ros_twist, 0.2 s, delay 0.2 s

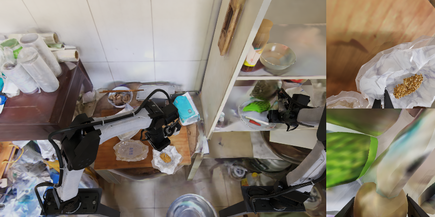R 400 -548 -13, 54 -13 -83, -8 -99 11, 64. L 204 53 58, -18 -11 -98, -80 -57 21, 3. Camera -103 29 842, 55 1 -84, -1 -100 -2

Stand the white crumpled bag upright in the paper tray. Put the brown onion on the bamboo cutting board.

right_twist: {linear: {x: -0.050, y: 0.012, z: 0.116}, angular: {x: -0.01, y: 0.04, z: -0.01}}
right_gripper: {position: 0.054}
left_twist: {linear: {x: 0.003, y: -0.003, z: 0.146}, angular: {x: 0.00, y: 0.00, z: 0.00}}
left_gripper: {position: 0.000}
